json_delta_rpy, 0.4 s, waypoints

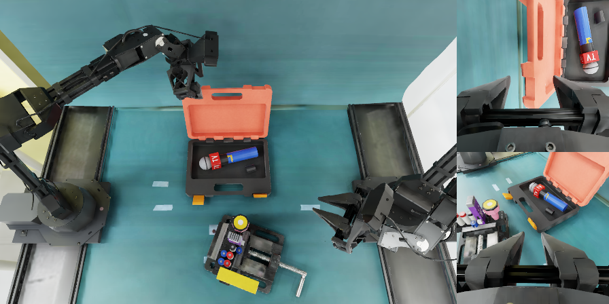R -30 -214 198, 49 76 -44, 84 -54 1, 24. L 306 82 228, 14 -35 -93, -99 0 -14, 65. Camera -202 -7 873, 42 1 -91, 0 -100 -2

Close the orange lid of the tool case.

{"right": {"position": {"x": -0.1, "y": 0.0, "z": 0.1}, "rotation": {"roll": 0.0, "pitch": 0.2, "yaw": 0.0}, "grip": 0.30}, "left": {"position": {"x": 2.4, "y": -13.6, "z": -45.9}, "rotation": {"roll": 0.8, "pitch": 0.6, "yaw": -0.3}, "grip": 0.86}}
